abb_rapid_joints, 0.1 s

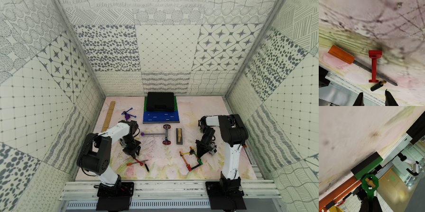R joints 7 123 68 -87 -33 69, 173 -195 47, -73 45 -51, -67 -38 64, 6. L joints -16 94 54 -68 17 -69, 174 208 56, -38 -20 -90, 79 -58 -20, 27. Camera -99 53 877, 64 0 -77, -1 -100 -1
T_ROB_R: MoveAbsJ [7.1,123.4,68.5,-86.8,-32.6,69.3], vmax, fine, tool0;
T_ROB_R: g_MoveTo 5.9;
T_ROB_L: MoveAbsJ [-15.8,94.1,54.5,-68.3,16.8,-68.7], vmax, fine, tool0;
T_ROB_L: g_MoveTo 26.6;

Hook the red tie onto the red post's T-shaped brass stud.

T_ROB_R: MoveAbsJ [7.1,123.4,68.5,-86.8,-32.5,69.3], vmax, fine, tool0;
T_ROB_R: g_MoveTo 0.0;
T_ROB_L: MoveAbsJ [-15.8,95.2,52.0,-65.3,18.7,-68.0], vmax, fine, tool0;
T_ROB_L: g_MoveTo 16.1;
